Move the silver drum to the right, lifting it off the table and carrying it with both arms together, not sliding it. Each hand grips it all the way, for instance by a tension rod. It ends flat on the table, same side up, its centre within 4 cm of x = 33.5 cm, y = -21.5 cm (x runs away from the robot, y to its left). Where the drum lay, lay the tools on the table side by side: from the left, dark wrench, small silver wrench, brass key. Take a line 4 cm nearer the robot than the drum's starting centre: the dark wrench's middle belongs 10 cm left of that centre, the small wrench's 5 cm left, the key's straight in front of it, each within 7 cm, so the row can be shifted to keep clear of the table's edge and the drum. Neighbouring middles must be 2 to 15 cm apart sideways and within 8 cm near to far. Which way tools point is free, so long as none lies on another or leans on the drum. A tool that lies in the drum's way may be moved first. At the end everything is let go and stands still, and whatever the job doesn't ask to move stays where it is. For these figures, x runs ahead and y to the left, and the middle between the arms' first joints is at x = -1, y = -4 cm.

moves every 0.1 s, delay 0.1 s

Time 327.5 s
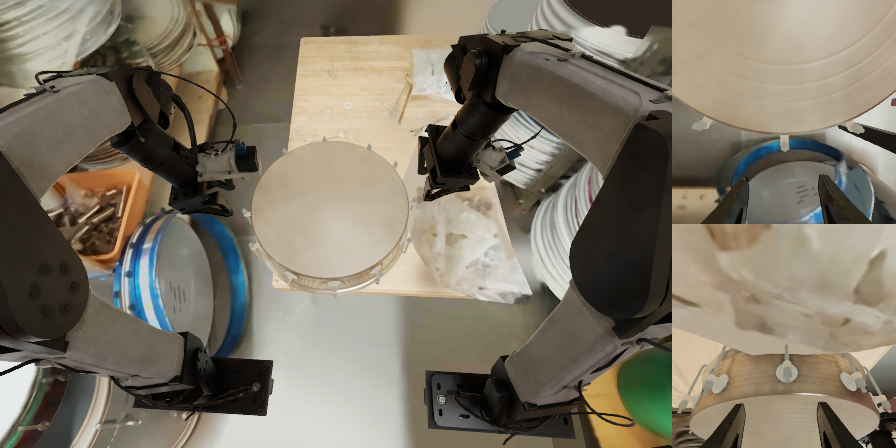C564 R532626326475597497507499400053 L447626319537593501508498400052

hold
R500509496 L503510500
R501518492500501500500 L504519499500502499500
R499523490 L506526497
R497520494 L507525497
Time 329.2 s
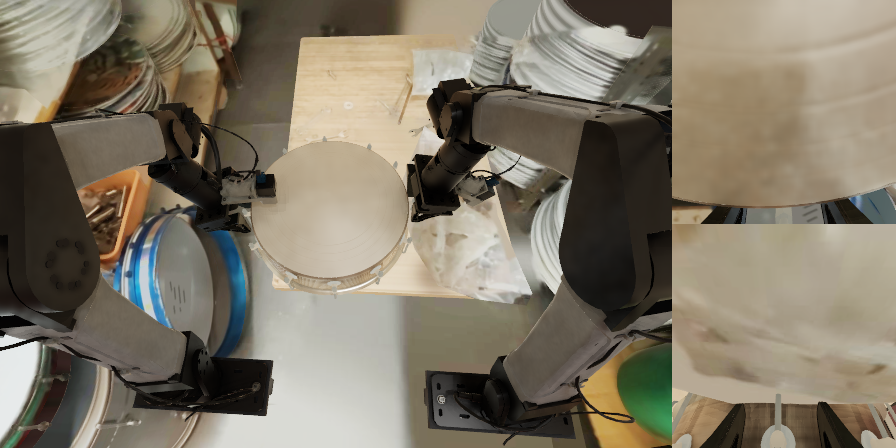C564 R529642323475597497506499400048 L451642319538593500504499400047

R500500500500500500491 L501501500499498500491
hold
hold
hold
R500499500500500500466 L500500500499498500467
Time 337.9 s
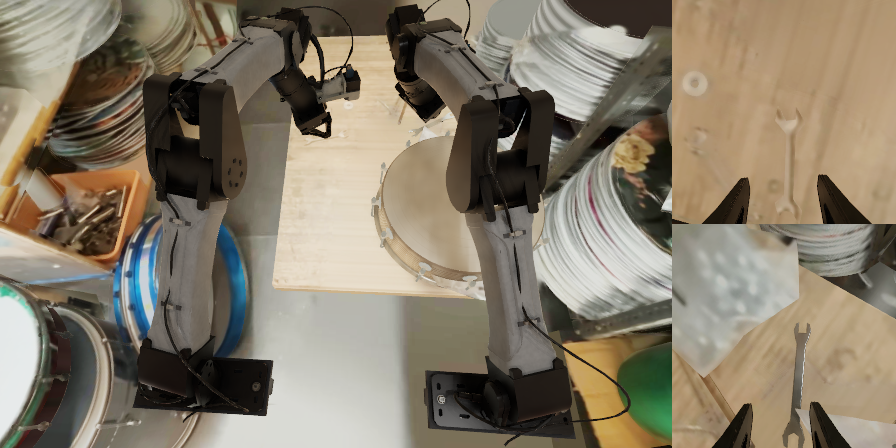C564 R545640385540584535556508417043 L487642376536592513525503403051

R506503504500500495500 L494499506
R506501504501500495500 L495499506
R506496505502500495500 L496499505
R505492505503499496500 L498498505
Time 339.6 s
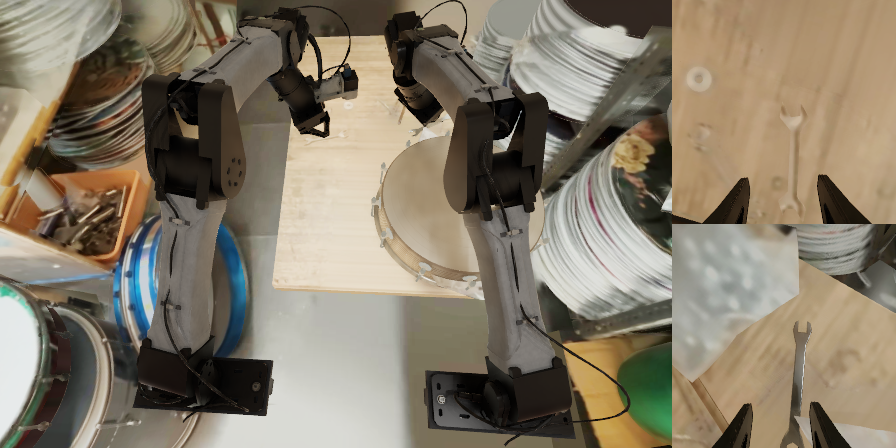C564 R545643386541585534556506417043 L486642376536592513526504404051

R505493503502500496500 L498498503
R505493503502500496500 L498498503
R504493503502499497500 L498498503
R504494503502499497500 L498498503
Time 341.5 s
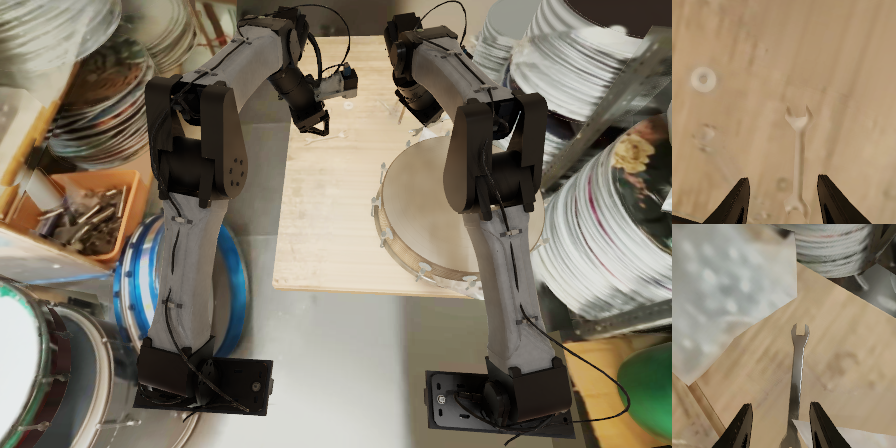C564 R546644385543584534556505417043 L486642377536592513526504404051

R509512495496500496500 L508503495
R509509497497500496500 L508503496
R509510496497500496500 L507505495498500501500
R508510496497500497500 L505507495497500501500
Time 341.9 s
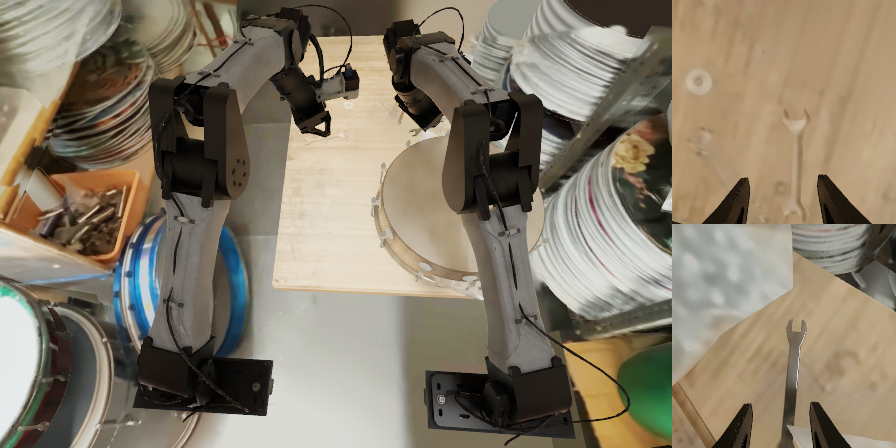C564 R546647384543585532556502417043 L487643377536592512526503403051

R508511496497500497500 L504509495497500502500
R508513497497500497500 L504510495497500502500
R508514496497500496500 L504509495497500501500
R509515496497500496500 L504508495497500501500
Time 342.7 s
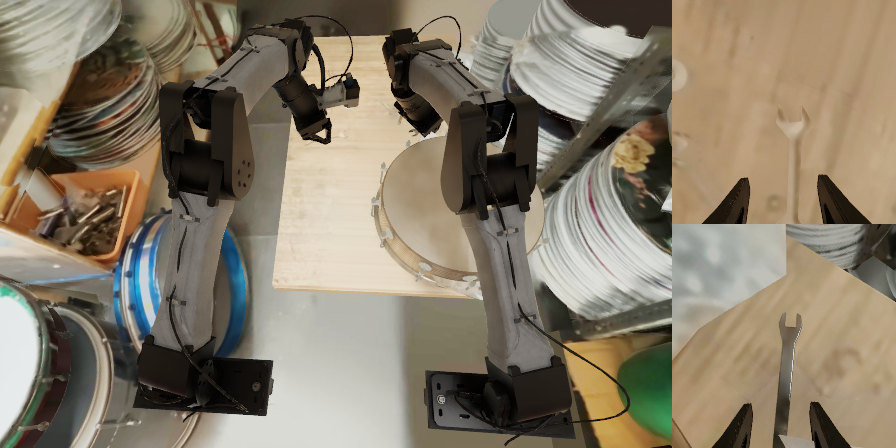C564 R547650383544585529556499417043 L486648376535593508525499403051

L500500500
hold
L502499499
L502499499
L502499498
L502502498499500500500
L501505497
L501508496498500501500
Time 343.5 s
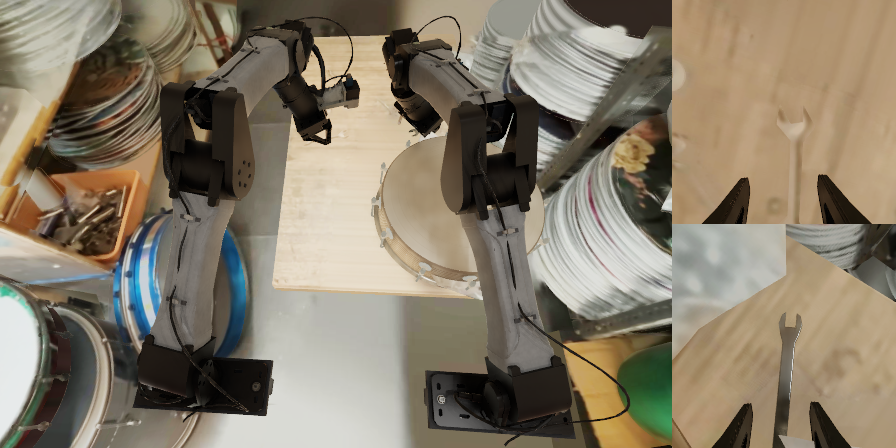C564 R547650383544585529556499417043 L487649377535593509525499403051

L501511495497500501500
L500514494496500501500
L500512495496500501500
L500513494496500501500
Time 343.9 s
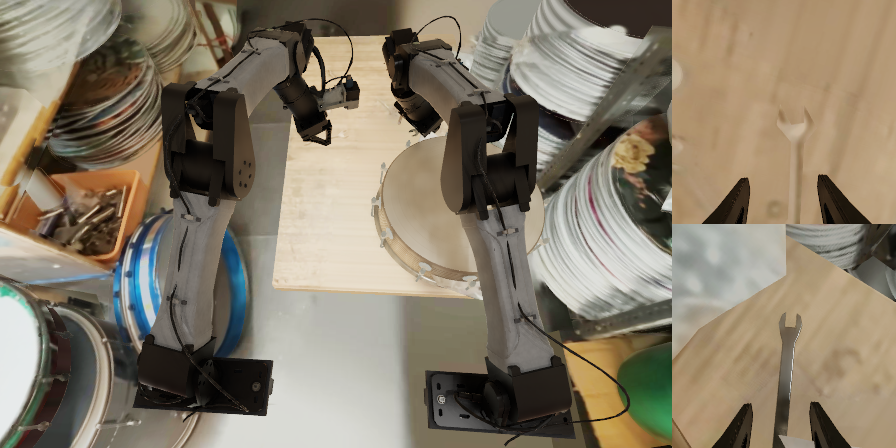C564 R547650383544585529556499417043 L487649377535593508525499403051

L500516493495500501500
L500519491495500501500
L499522491494500501500
L500500500500500500500
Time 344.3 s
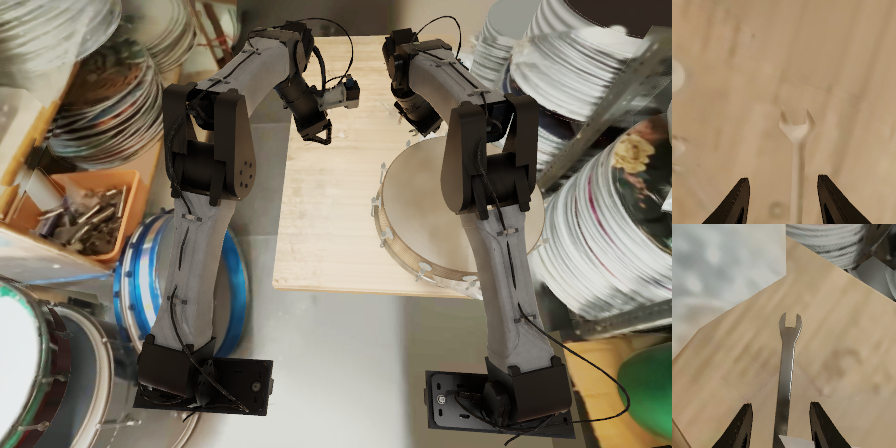C564 R547650383544585529556499417043 L487649377535593509525499403051

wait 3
R500503500 L501504498499500500493
R501506499499500500500 L500507498498500500493
R501508498 L500509497
R501508498499500500460 L500509497498500500460
R501508498498500500460 L500509497498500501460
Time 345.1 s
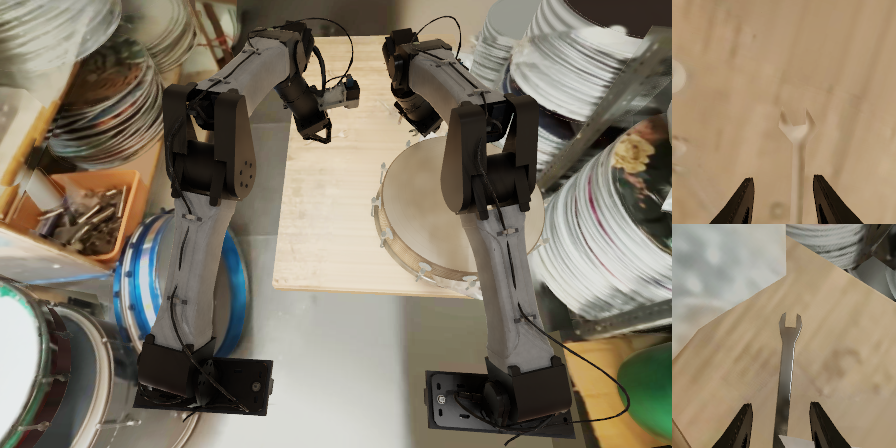C564 R547650383544585529556500417031 L487649377535593509525500403035

R500508497498500500481 L500509495497500501475
R501507498498500500481 L500509496497500501475
R501507498498500500481 L499509496497500501475
R500507498 L499508496
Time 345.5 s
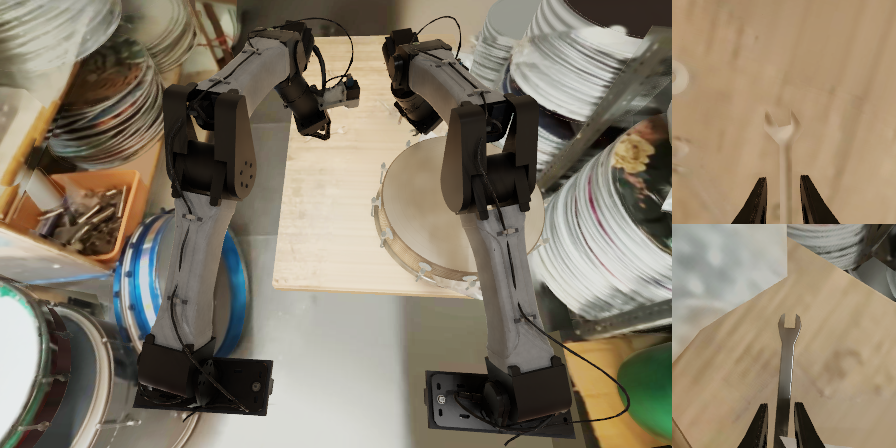C564 R547650383544585530556500417021 L487649378535593509525500403026

R500507498 L499508496
R500507499 L499509496
R501507498 L499508496
R500507498 L499508495
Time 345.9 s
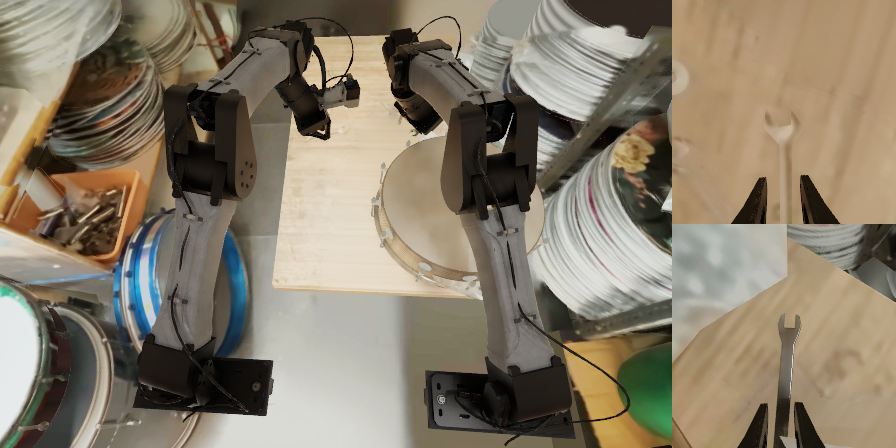C564 R547650383544585530556500417021 L487649378535593509525500403026

R500507498 L499508496
R500507498 L499509495
R501507498 L499509495
R501507498 L499509495
R500507498 L499509495
R500508498 L499509495
R501507498 L499509495
R500507498 L499508495
R500507498 L499508495
R500507498 L499508496
R501507498 L499508496
R501507498 L499508496
R500507498 L499508496
R500507498 L499508496
R501507498 L499508496
R500507499 L499508496
R500507498 L499508496
R501507498 L498508496
R501507498 L498508497
R501507498 L498508496
R500491501501500500490 L500491499501500500490
R499475505505500501490 L501475503505500499490
R499457508509500502490 L501458505508500498490
R498440510512500503490 L501440508512500497490
R498441509512500503490 L502430503513495497490
R499445509511500502490 L502421498513491496490
R500455507510500501490 L501426490511484496490
R500466506508500501490 L502436482508479496490
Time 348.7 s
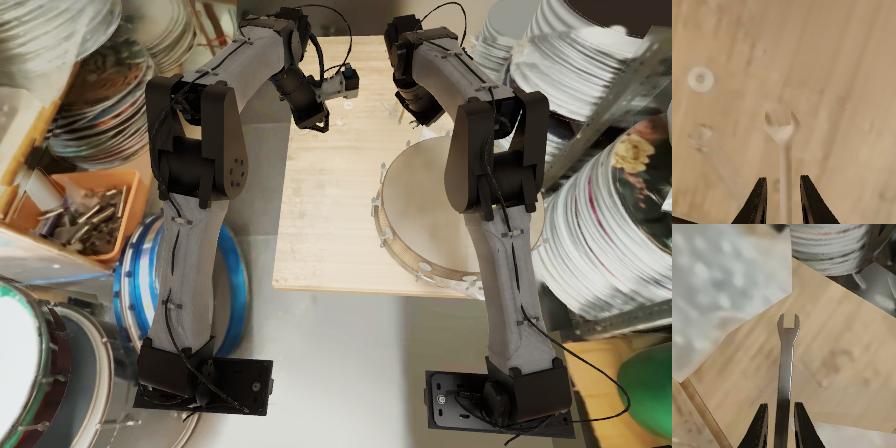C564 R546643384542584533556504418020 L486640377536592515529504404026

R501468505507500500490 L502451470504475496490
R501467505507500500490 L502460465502473496490
R501467505507500500490 L500466461502471496490
R501467506507500500490 L499469461503471496490
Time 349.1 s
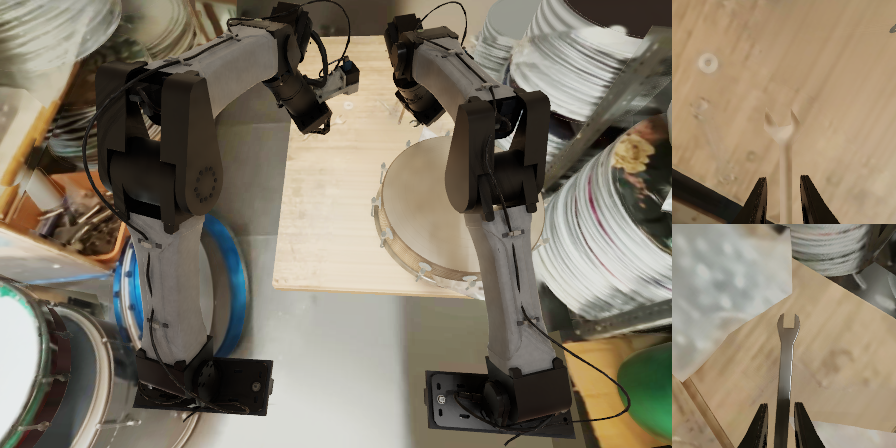C564 R546643384542584533556504418020 L487633366533592523548504413026

R501467506507500500490 L498471472503477497490
R501467506507500500490 L498474472503477497490
R501467506507500500490 L497478471504476496490
R501467506507500500490 L497479471504479496490
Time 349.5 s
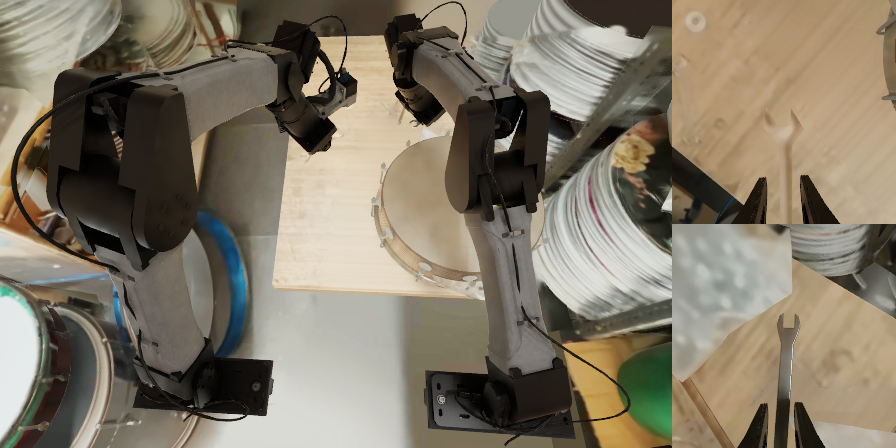C564 R546643384542584533556504418020 L487633354528592527566502425026

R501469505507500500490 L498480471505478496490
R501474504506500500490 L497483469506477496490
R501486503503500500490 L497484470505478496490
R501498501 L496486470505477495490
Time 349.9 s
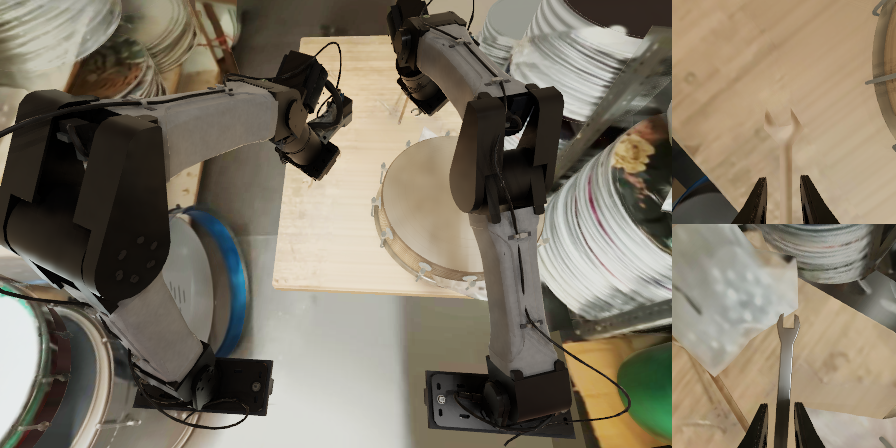C564 R546635386541583538556510418020 L486635342523593529578500438026

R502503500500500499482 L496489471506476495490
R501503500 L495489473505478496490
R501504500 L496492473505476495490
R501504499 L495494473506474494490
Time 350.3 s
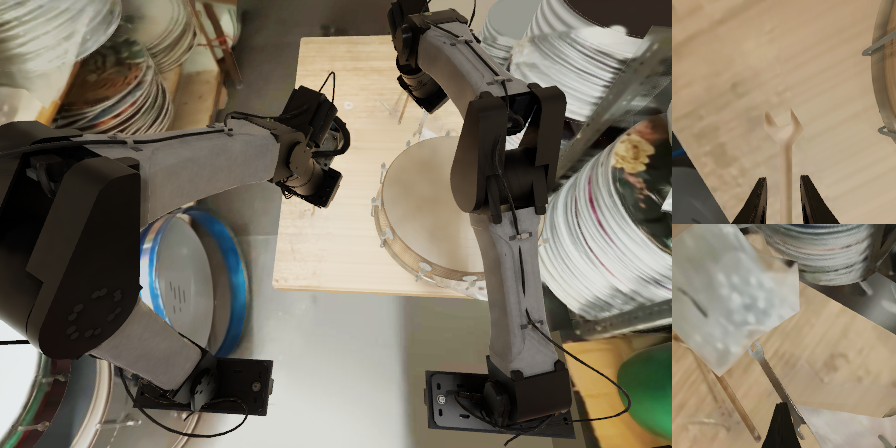C564 R546634386541582539556510418000 L486639330518593532588499453026

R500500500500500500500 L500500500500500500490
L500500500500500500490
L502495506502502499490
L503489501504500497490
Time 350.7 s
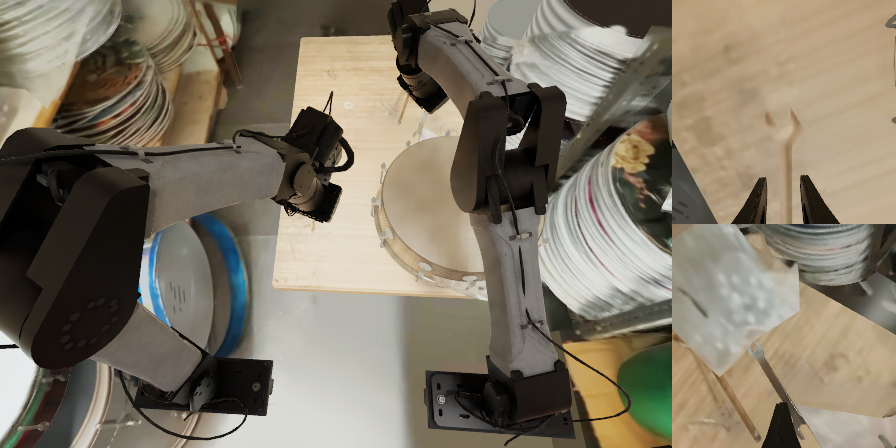C564 R546634386541582539556510418000 L485643325514595530592499460026

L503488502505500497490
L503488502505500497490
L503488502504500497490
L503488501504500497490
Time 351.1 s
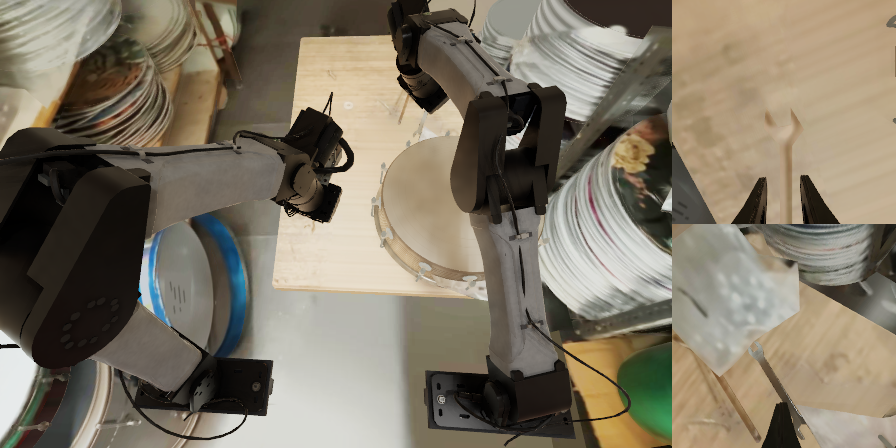C564 R546634386541582539556510418000 L485643325514594530592499460026

L503487502504500497490
R500499503499495500517 L502483495505493496490
R499498505497490501517 L501479488506487495490
R498497508496483501530 L500480481508480494490
R497495511495478502518 L498480480511475492490
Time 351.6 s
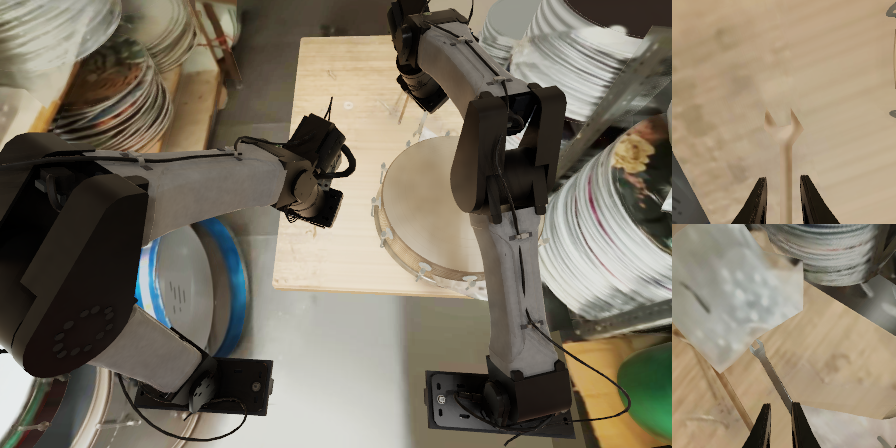C564 R545635386539583539561508421021 L485643322513595529593498464026

R499494514495475502520 L495489482511472492490
R501494515495474502512 L493496484510472492490
R499498515495473501506 L492502491507478496490
R497506513495472501500 L492504496504485499490
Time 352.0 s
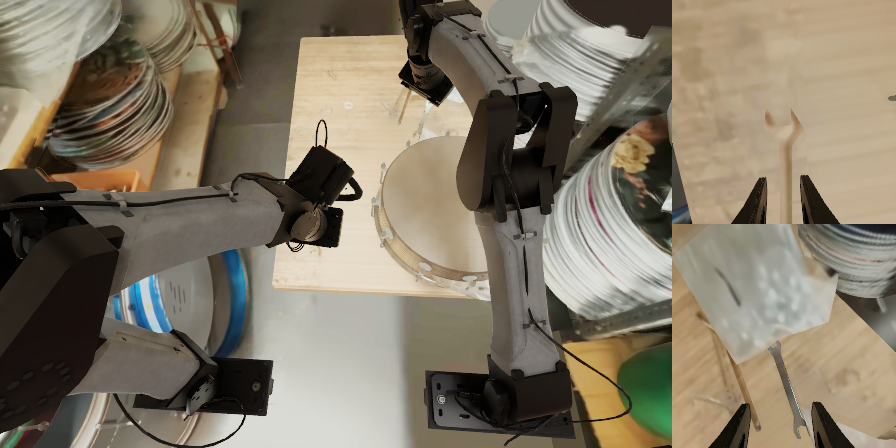C564 R545631390529585544577507437045 L485646313510593536599496484026

R496519509493474501500 L494500502504491500490
R497528506492476501500 L495502502503494501490
R498537503492483501500 L496501501502496501490
R499547501491489500500 L497499502503497501490
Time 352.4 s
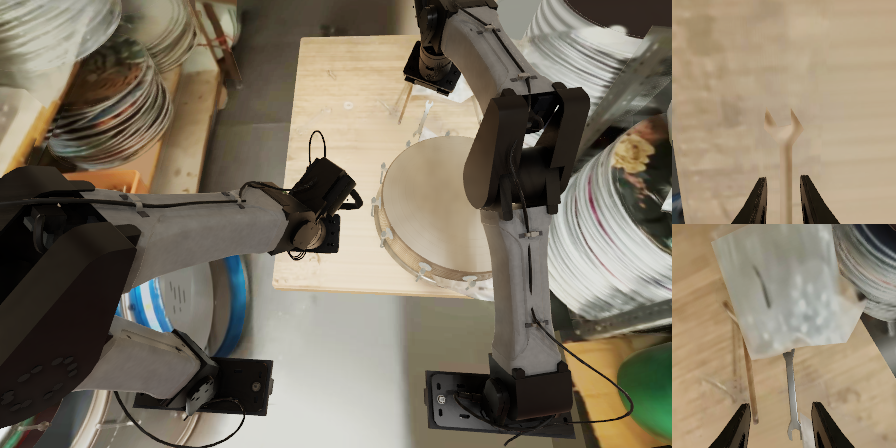C564 R544629393518586548590505456045 L483649312506593535600497492026

R500547498491494500500 L498496503504497500514
R500544497491497501500 L499494503504497500513
R501534498493499501500 L499494503504497499511
R501527499495499501500 L498494503504498499500
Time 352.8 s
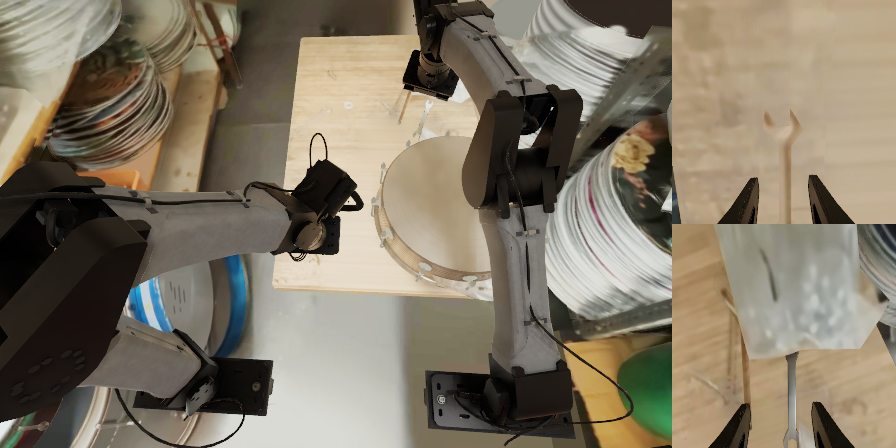C564 R543635393516588545592503462045 L483650312505594535600498492037

R502525499496499501500 L498494503504498499500
R502525498495499501500 L498494503504498499500
R502526498495500501500 L501481506507498496500
R502526498495500502500 L504468509511498493500
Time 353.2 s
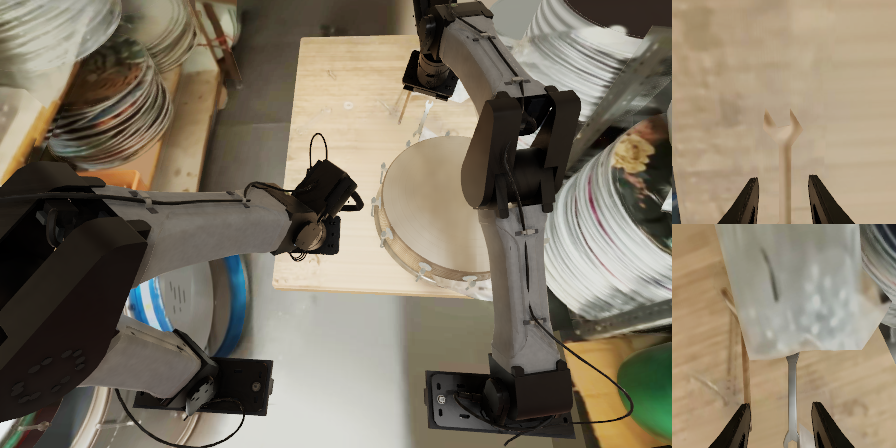C564 R543635393516588545593503462045 L483650312505594535600498492038

R502526498495500502500 L503454508511498493500
R502526498495500502500 L502443506509498494500
R502526498495500501500 L502448507508498496500
R502526498495500501500 L496448514510498494500
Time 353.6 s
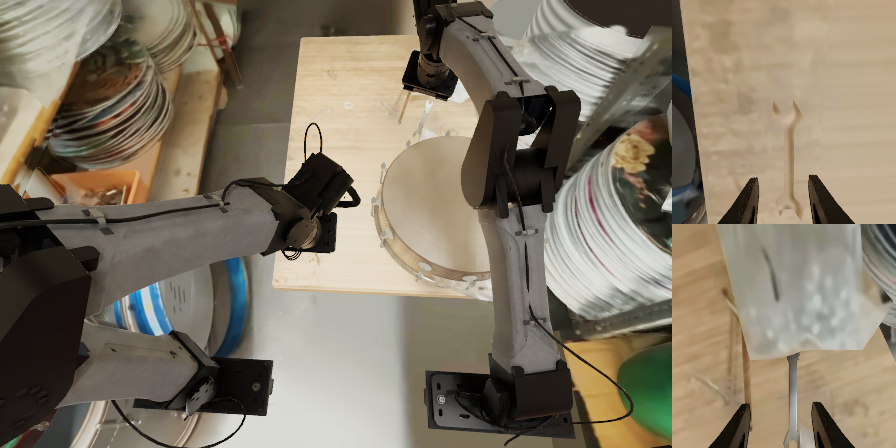C564 R543635393516588545593503462045 L482642311506593536600497492038

R502523497496500501500 L483450512509498495500
R502518498497500501500 L476452511508498495500
R502517498497500501500 L474455512508500495500
R502517497496500501500 L471459511507501495500
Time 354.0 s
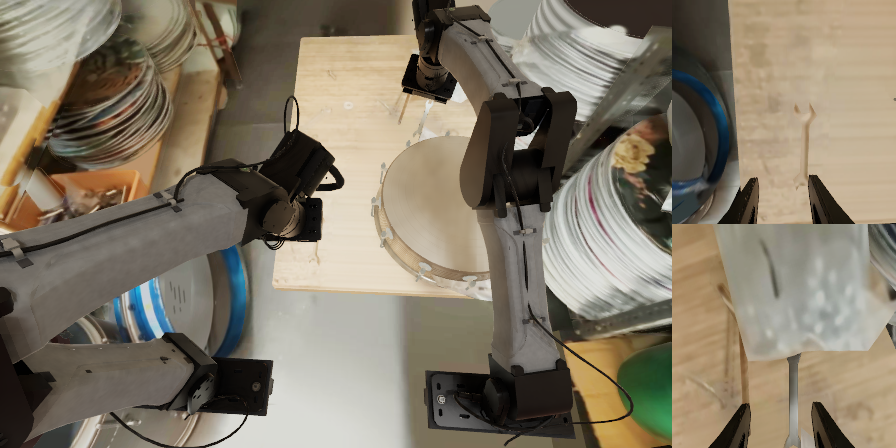C564 R543637393515588545593503463045 L475633312505593537600497496038

R502517497496500501500 L467463509506502496500
R503517497497500501500 L479467509506503496500
R503516498497500501500 L478469509507505496500
R503517497496500501500 L473471508506504497500
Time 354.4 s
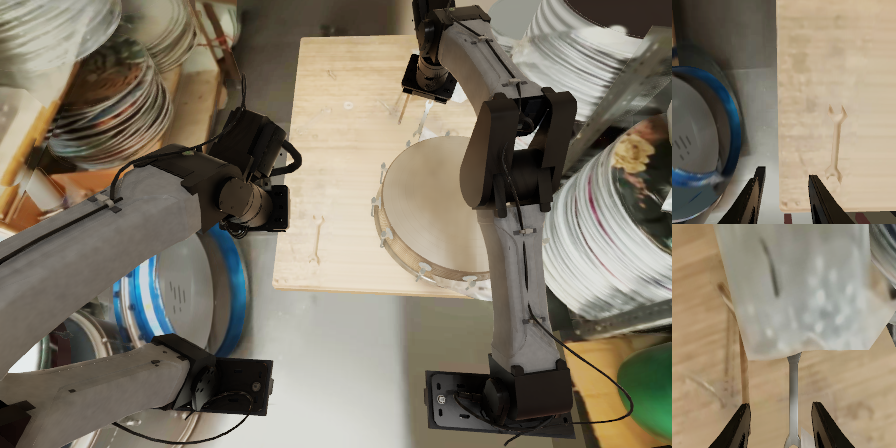C564 R543637393515588544593503463045 L464627313504593535600496498038

R503517497496500501500 L465470508506504497500
R502516497497500501500 L477472508508505497500
R502516498497500500500 L476473508508505497500
R502516497497500500500 L472473507507505498500
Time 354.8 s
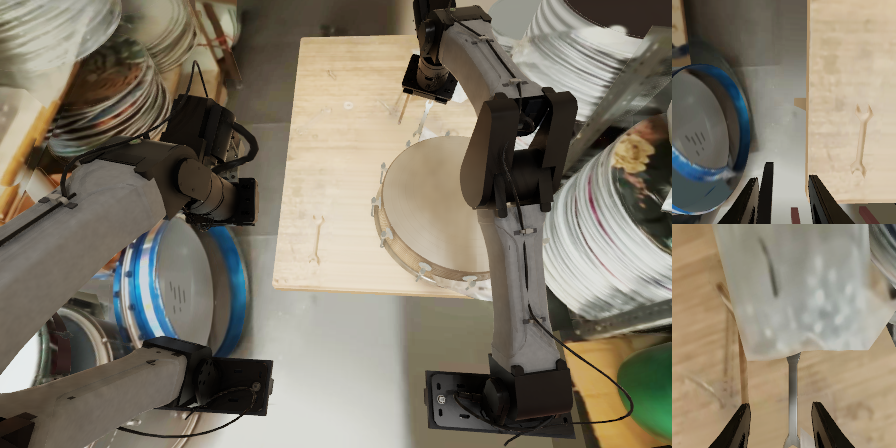C564 R543637393515588544593503462045 L453625313505594533600495499038

R502516497497500500500 L463473508507504499500
R502517497496500500500 L475474509509505499500
R502517497496500500500 L475475508508506500500
R502516497497500500500 L473476507507506500500
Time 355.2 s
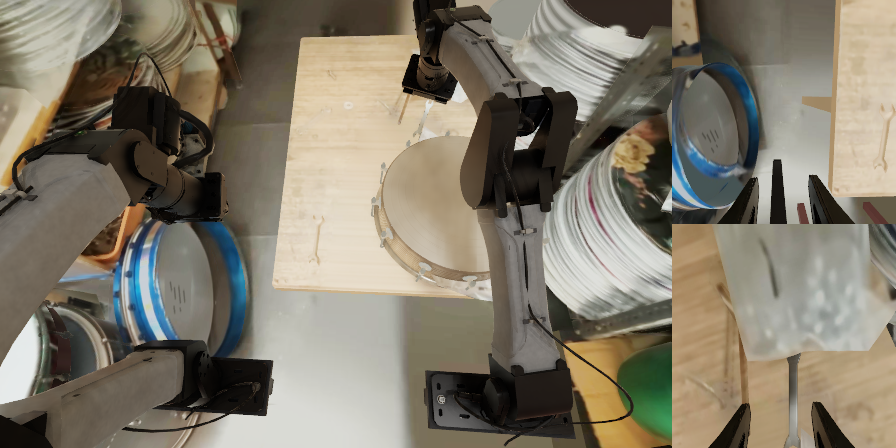C564 R543637393515588544593503462045 L441623314506595532600494499038

R502516498 L469477509507504500500
R502516498497500500500 L473480508507505500500
R502517497496500500500 L485483506506505500500
R502517497496500500500 L488483506507505501500
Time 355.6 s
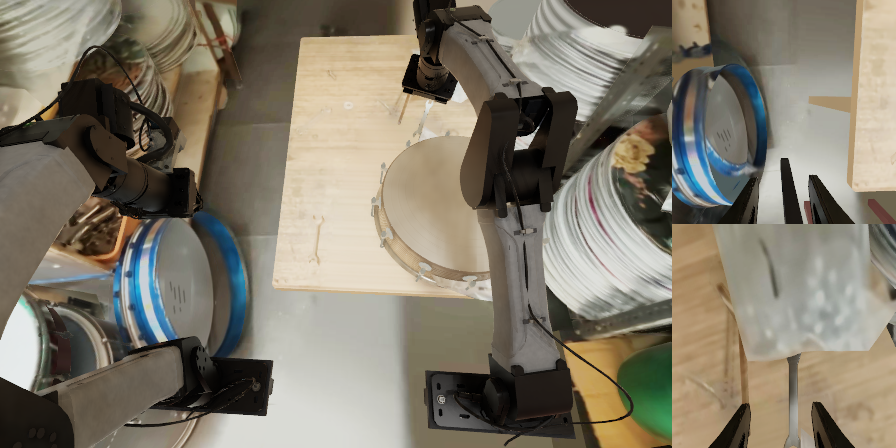C564 R543637393515588544593503463045 L431620315507595532600493499038

R502516497497500500500 L489483507507504501500
R502516498 L486483507506503501500
R502516498497500501500 L488483506506502501500
R502516497496500500500 L490483506506502501500
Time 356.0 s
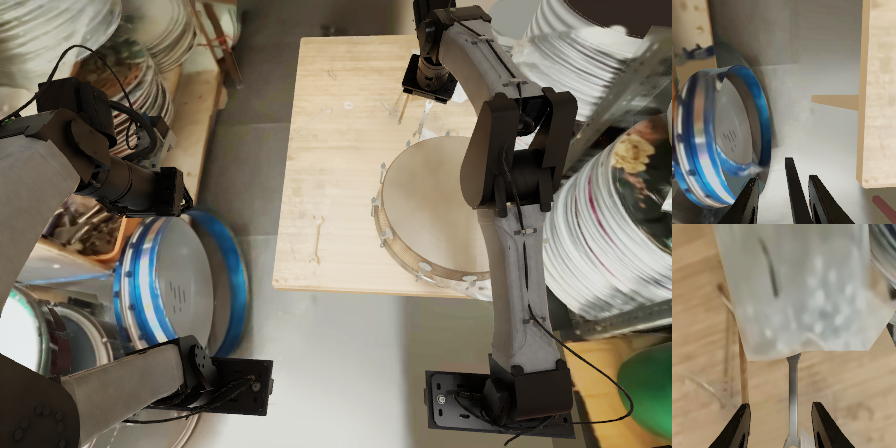C564 R543637393515588544593503463045 L428620315508595531600493497038

R502516497497500500500 L491483506507502501500
R502516498497500500500 L491483506507502501500
R502516498497500500500 L491483506506501501500
R502516497497500500500 L492483506506501501500
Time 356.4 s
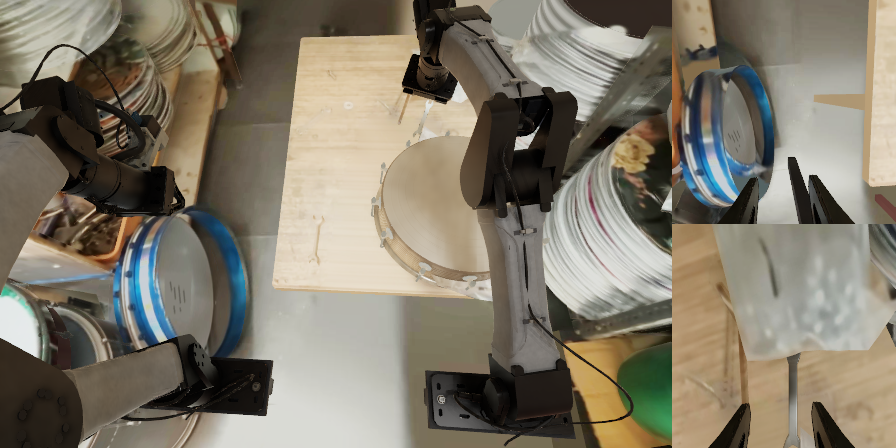C564 R543637393515588544593503463045 L425620315508595531600493496038

R502516498497500500500 L495484506506501501500
R502517497497500500500 L497484505507501501500
R502516498497500500500 L499484505507501501500
R502517497496500500500 L499484505506500501500
